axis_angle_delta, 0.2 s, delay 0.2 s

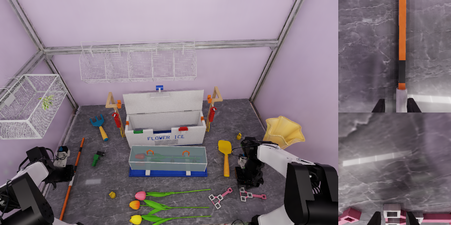R 187 -323 24, -21 4 -98, -18 -98 0, 31. L 281 458 32, 36 3 -93, 5 -100 -2, 27. Camera -62 11 809, 67 -3 -74, -5 -100 -1

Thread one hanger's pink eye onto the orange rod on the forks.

right position: 0.1 0.1 -0.9; rotation: 0.39 0.83 -0.41 0.4; gripper: 3.2
left position: -0.1 -0.5 -1.6; rotation: -0.42 0.90 0.09 1.6; gripper: 2.7
